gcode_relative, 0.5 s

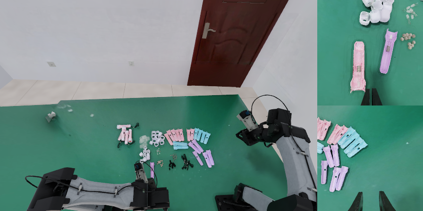R 254 -351 198, 53 19 -83, 35 -94 0, 24. L 93 120 55, 54 -4 -84, 22 -96 19, 5. Camera -93 70 807, 68 -3 -73, -5 -100 0

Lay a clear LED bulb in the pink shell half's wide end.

T1 G91 G1 X0.0 Y0.0 Z0.0 A0.0 B0.0 C0.0 S24.1
T2 G91 G1 X-40.8 Y-18.3 Z36.5 A-0.5 B0.1 C-0.3 S40.5
